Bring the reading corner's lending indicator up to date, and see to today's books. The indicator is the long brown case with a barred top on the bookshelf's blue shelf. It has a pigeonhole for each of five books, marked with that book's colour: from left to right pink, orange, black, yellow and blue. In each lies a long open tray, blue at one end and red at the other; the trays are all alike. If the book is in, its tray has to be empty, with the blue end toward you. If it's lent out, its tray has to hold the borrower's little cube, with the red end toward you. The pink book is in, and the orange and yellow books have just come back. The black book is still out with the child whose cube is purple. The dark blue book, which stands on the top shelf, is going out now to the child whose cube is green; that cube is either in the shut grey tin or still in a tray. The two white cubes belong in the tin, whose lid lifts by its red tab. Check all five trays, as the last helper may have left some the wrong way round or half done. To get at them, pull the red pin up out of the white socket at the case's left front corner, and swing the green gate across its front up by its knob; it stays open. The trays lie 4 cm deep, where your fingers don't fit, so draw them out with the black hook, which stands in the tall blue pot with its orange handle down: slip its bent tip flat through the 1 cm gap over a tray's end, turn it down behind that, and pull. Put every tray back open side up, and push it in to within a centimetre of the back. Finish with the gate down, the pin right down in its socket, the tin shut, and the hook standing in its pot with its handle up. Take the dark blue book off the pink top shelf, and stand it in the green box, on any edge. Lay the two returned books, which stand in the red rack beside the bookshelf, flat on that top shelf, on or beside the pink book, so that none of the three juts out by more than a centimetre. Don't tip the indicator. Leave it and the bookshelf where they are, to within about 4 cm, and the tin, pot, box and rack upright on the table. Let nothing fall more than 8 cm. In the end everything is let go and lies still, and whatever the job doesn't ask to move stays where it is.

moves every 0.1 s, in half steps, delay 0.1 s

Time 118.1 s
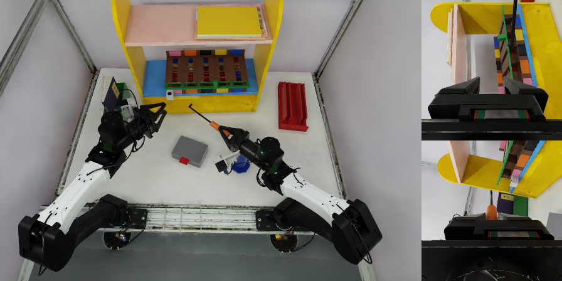C561 R510677360421504561512599509018 L455667376562508578496600493035

R474530509487526519490 L414544498488472505500
R474512507491526520490 L416544500488472505500
R466506506493528520490 L418546498488474505500
R460502508493528520490 L418546496488476505500
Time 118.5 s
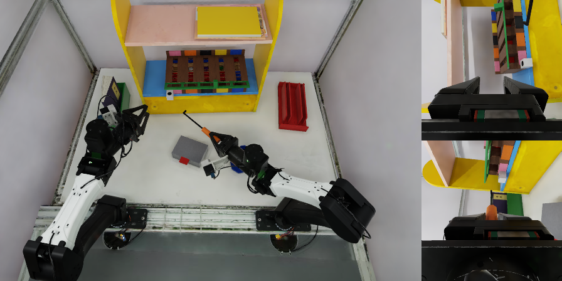C561 R503685359425507566509600499018 L439670374547509588498600492035

R464490510495526518490 L434542495488480505500
R458476510497532522490 L436540493490482504500
R450472506497536524490 L434540493490482504500
R458480506497532520490 L442538497490484504500
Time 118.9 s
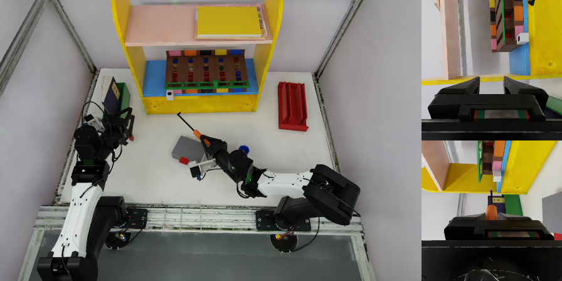C561 R494688358431508572505600494018 L426672372534509594499600491035

R464492508495538518490 L442538495490484502500
R466494508495544520490 L440536493490484502500
R474496505495538518490 L450532494492488502500
R472502499495542518490 L448532496492488502500
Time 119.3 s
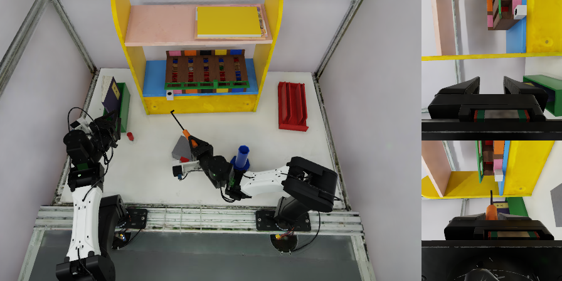C561 R485688357441507580500600492018 L416674371523511597500599489035

R476504503495548520490 L444534495492486502500
R466510506495554520490 L446532494492486502500
R466516504493556518490 L460530496494490502500
R477514523495556512490 L480524499494498502500
